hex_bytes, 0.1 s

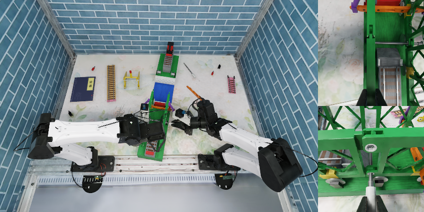R 94 790 346, -84 51 17, 20 1 98, 12. L -51 724 289, 9 86 51, 99 0 -17, 11. Camera 890, 2 87 49, 100 -2 0

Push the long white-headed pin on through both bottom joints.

80E801816800800800FFF800800800800800800FFF
